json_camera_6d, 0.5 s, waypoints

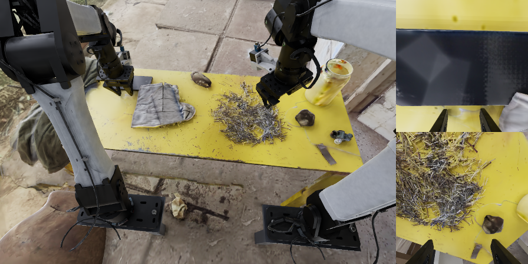R 215 -92 547, 14 42 90, 84 -53 12, 71. L -252 -137 705, 5 54 84, 100 3 -8, 40. Camera 542, -3 -51 -86
{"right": {"position": [0.215, -0.092, 0.547], "rotation": [-0.524, -0.739, 0.424, 0.841, -0.528, 0.119], "gripper": 0.071}, "left": {"position": [-0.252, -0.137, 0.705], "rotation": [0.071, -0.841, 0.536, 0.996, 0.035, -0.078], "gripper": 0.040}}

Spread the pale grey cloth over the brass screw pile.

{"right": {"position": [0.322, -0.069, 0.574], "rotation": [-0.633, -0.653, 0.416, 0.758, -0.633, 0.158], "gripper": 0.072}, "left": {"position": [-0.252, -0.171, 0.725], "rotation": [0.073, -0.852, 0.518, 0.997, 0.042, -0.072], "gripper": 0.040}}
